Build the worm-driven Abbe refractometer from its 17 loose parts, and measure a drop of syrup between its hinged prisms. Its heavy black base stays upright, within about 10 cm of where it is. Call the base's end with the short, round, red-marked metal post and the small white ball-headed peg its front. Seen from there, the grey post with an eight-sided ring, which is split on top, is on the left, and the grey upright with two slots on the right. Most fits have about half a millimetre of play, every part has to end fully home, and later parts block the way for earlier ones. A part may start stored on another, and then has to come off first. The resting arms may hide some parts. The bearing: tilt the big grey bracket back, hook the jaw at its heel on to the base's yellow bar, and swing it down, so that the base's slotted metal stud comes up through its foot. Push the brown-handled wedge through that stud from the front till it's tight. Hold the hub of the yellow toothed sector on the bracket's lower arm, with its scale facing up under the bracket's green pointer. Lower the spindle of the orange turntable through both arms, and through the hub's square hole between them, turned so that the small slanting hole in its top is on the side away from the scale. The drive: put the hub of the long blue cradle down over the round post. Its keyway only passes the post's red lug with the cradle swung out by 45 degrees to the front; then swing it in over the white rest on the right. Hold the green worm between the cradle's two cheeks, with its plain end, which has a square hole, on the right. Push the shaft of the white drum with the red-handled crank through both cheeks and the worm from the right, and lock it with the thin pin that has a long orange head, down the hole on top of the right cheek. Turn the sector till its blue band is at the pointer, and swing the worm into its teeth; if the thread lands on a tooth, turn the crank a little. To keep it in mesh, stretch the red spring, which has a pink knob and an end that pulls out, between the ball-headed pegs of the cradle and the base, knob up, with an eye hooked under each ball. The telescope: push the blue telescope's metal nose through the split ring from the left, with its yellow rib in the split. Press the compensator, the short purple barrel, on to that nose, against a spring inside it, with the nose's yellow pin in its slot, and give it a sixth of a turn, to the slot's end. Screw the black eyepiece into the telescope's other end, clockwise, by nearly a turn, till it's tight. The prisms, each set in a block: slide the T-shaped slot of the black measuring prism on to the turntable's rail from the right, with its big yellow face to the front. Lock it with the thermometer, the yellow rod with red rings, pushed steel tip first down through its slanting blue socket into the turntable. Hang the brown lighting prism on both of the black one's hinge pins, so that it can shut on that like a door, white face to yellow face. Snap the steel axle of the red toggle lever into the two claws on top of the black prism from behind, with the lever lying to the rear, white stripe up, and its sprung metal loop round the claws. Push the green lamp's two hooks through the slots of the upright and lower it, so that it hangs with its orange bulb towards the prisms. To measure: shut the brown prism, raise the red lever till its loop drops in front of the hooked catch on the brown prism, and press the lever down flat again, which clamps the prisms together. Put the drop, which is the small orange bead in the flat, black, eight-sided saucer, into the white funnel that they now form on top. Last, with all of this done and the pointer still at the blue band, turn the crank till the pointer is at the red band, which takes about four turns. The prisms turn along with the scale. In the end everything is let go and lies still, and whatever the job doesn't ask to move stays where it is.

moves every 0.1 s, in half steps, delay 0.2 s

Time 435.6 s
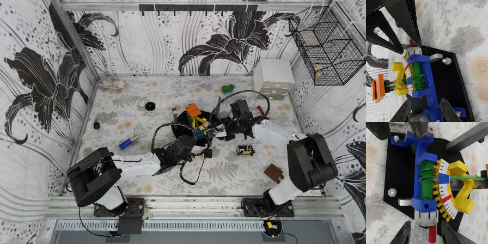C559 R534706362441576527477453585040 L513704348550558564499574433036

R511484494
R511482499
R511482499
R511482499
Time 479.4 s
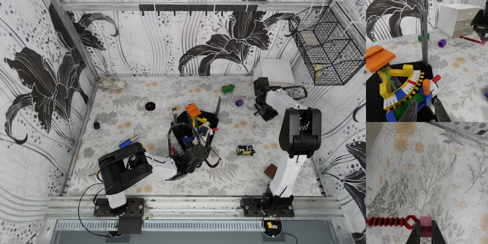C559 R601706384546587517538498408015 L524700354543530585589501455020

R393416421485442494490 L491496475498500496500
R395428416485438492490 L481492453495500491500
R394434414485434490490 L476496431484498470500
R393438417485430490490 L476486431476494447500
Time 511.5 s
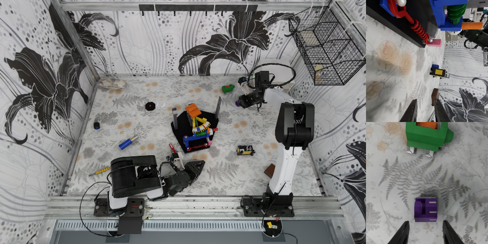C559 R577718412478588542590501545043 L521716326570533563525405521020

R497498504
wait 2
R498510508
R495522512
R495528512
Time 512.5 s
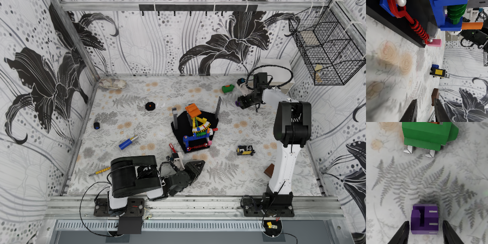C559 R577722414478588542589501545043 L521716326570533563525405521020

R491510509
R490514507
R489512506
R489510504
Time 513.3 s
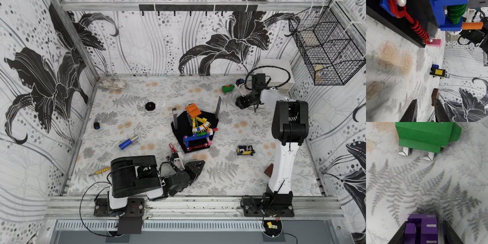C559 R576724416477587543589501545043 L521716326570533563525405521020

R493504499
R493504499
R493504499
R493504499
R493504499
R495502498
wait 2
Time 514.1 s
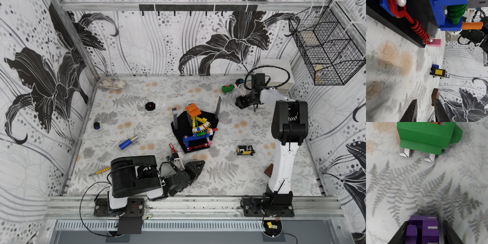C559 R576725416477587543589501546043 L521716326570533563525405521020

hold
hold
R502500499500500500460
R502500499500500500460
R502500499502500499471
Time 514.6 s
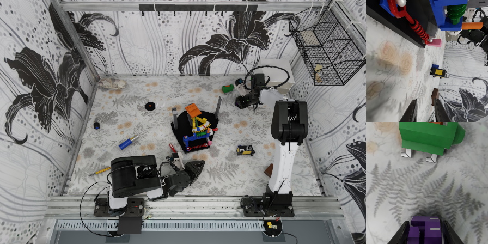C559 R575725416477587543589501546030 L521716326570533563525405521020

R502500499502500499471
R502500499500500500471
R503502496
R503502496
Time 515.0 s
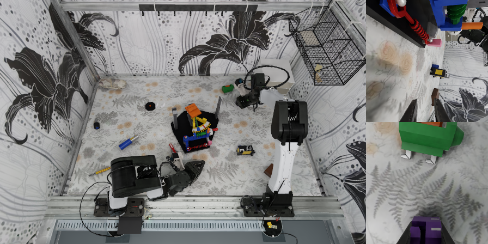C559 R575724416477587544589501546030 L521716326570533563525405521020

R503502496
R503502496
R503502496
R503502496
R503502496
R503502496
R501502497
R501502497
R500502496
R501502497
R501502497
R502478495497502499490
R501452493497504499490
R500450487491526500490
R497452481488548500490
R497458474487566498490
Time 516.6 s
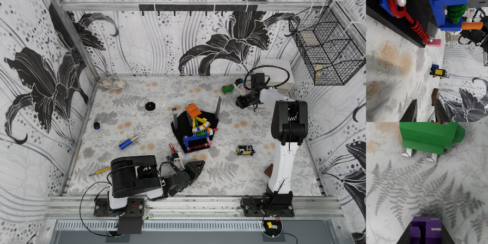C559 R576724416478588541590503543030 L521716326570533563525405521020

R498456471490576494490
R506458469494582494490
R514466463494586494490
R521472459499586494490
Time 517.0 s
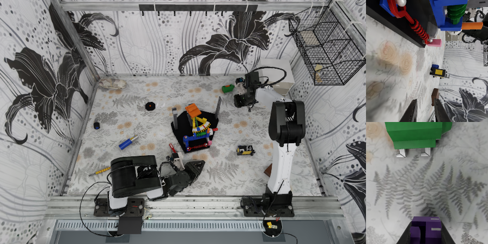C559 R572722413490591539599504514030 L521716326570533563525405521020

R522472461502586492490
R523470463507582492490
R521468468513576491490
R522474474513558491490
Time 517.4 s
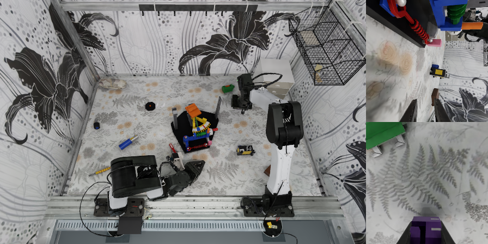C559 R572722408507593537597502476030 L521716326570533563525405521020

R522482481511542492490
R521478493510526493490
R518472499510516493490
R513472500510510493490
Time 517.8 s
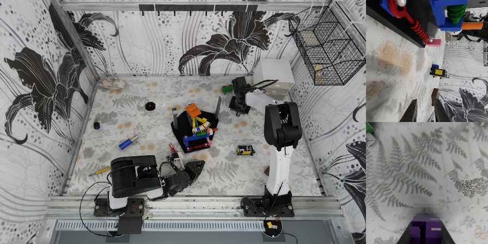C559 R573724404516592535590501456030 L521716326570533563525405521020

R513472500510508493490
R512472500508506493490
R511472499508504493490
R509470500507504492490
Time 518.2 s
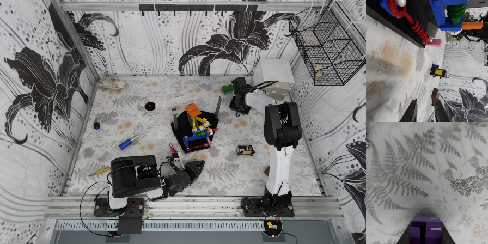C559 R574724404517592535588501453030 L521716326570533563525405521020

R509470500507504492490
R512470500507504492490
R509470500508504493490
R509470500508502493490
R509470500508502493490
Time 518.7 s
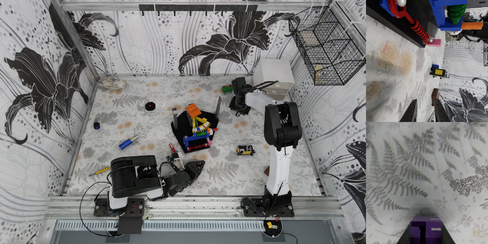C559 R574724404518592536588501453030 L521716326570533563525405521020

R509470500508502493490
R509472500508502493490
R509472500507502492490
R507472501506502494490
R506474503506502494490
R505474502506502494490
R505474502506502494490
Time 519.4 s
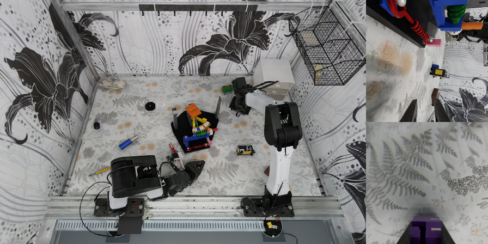C559 R574723404519591536588500452030 L521716326570533563525405521020

R505474502506502494490
R505474502506502494490
R505474502507502496490
R505478502505502497490
R504482500
R504488500
R504488500
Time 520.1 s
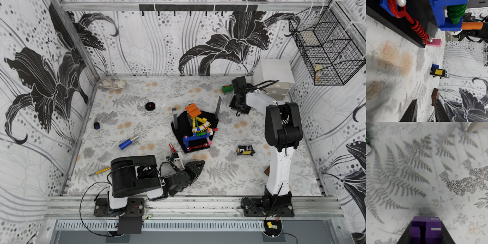C559 R574722404520591537588501452030 L521716326570533563525405521020

R504488500
R504488500
R504488500
R504488500
R504490498
R502494499
hold
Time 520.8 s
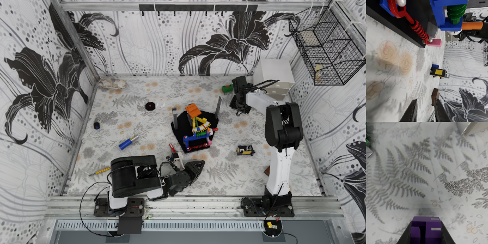C559 R575720405521590538588501452030 L521716326570533563525405521020

R501504497
R501504497
R501504497
R501504497
R501504497
R501504497
R501504497
R499504498
R499510498
R499514498
R499520498
R498522501
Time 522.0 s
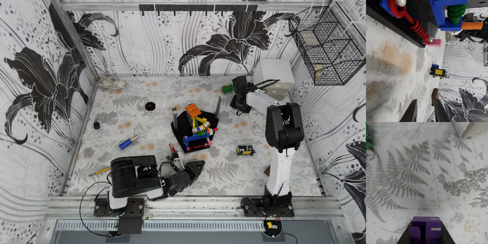C559 R575720404521590538587500452030 L521716326570533563525405521020

R498524505
R497526506
R497524506
R498522505
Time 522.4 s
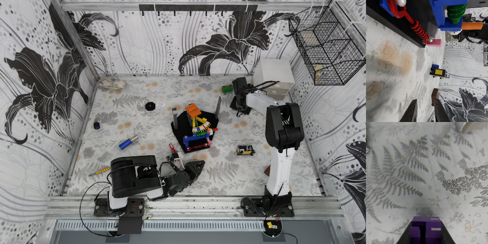C559 R575721404521590538587500452030 L521716326570533563525405521020

R497522504
R499522503
R499522503
R498522501
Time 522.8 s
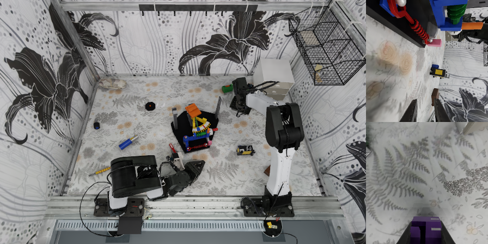C559 R575721404521590539587501452030 L521716326570533563525405521020

R498522501
R498522501
R498522501
R498522501
R498522501
R499522498
R499516498
R499510498
R500510500
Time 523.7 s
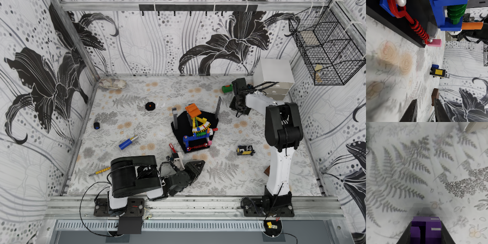C559 R575723404521590539587501452030 L521716326570533563525405521020

R500510500
R500510500
R500510500
R499510498
R499508498
R500504500
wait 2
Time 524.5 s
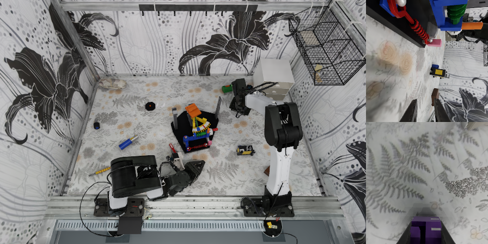C559 R575724404521590538587500452030 L521716326570533563525405521020

R500502500500500500514
R500502500500500500512
R500502500500500500511
hold
hold
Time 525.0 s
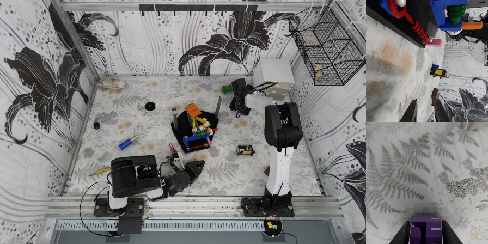C559 R575724404521590539587501452041 L521716326570533563525405521020

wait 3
R496488493
R492474486
R490458478
R489442472
R493440479
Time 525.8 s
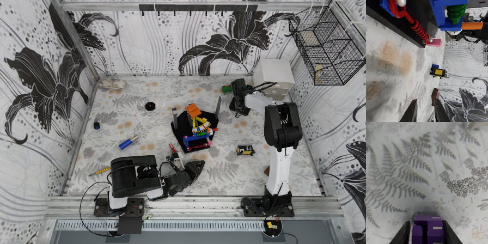C559 R574724404521590538588500452041 L521716326570533563525405521020

R498442488
R502454495
R504464495
R503464496
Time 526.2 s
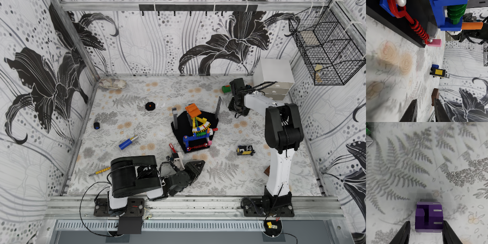C559 R573721401521591537588499452041 L521716326570533563525405521020

R503464496
R504464498
R504464498
R504464498
R502464499
R502464499
R502464499
R502464499
R502464499 L481484485502502504500
R503466501 L460470472504502507500
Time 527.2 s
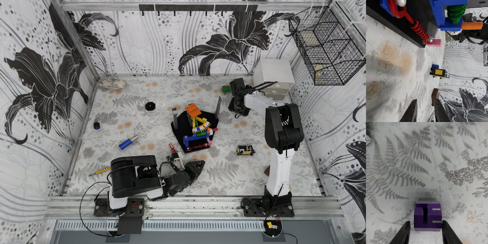C559 R573721401521591536588499452041 L521716326570533563525405521020

R501472502 L437456493517504527500
R501486502 L428454523530506547500
L427480554536508569500
L423512564536512587500
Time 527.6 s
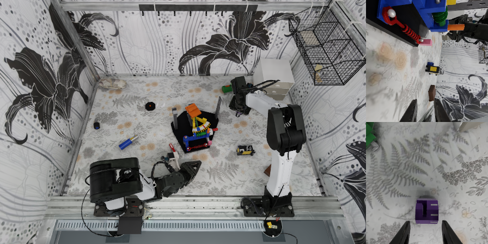C559 R573717401521590538588500452041 L515705325570530565527405514020

L424540562530520597500
L432540560527528599500
L430532559522534595505
L429528557519540594505
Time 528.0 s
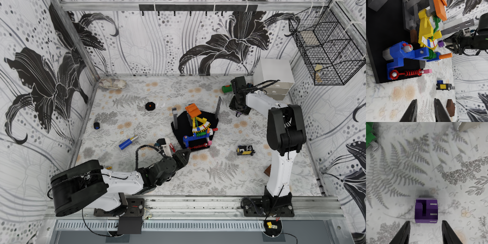C559 R573717401521590538588500452041 L501704339556542571561421499020

L419528553513546591507
L413528550509550588505
L404526541504556582507
L399526532499562578505
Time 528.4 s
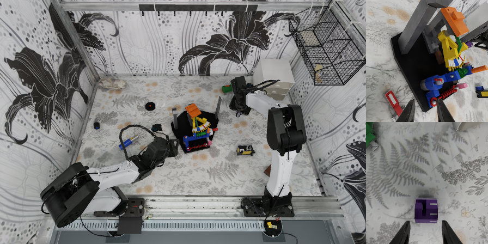C559 R573717401521590538588500452041 L485707352542558570588454485028

L395522521494566569507
L395522512491570562505
L394524498488572550506
L393526488485574540500
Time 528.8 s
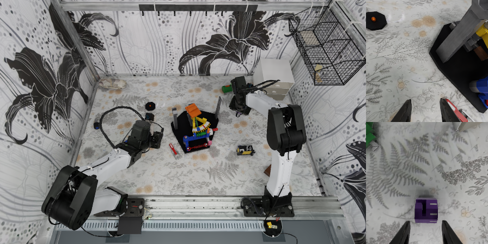C559 R573717401521590538588500452041 L464709361531572562594487468036

L395518475489574526505
L401510469492574515500
L414504460501568502500
L426500456505564493500
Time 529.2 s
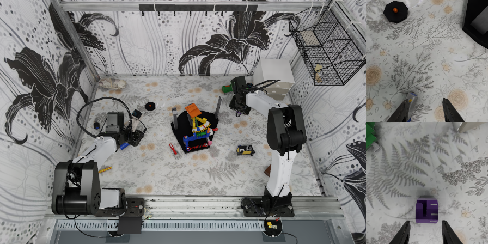C559 R573717401521590538588500452041 L440712362530582549585501447042

L442498452512556484500
L454496457516548480500
L474504460520540478500
L490512465520532478500
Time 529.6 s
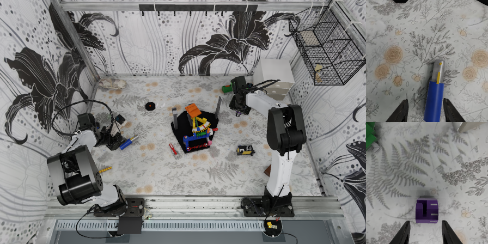C559 R573717401521590538588500452041 L423713357540580545573502432042

L513518474516526480500
L532522483512518484500
L541522487508514485500
L536520492506508485500
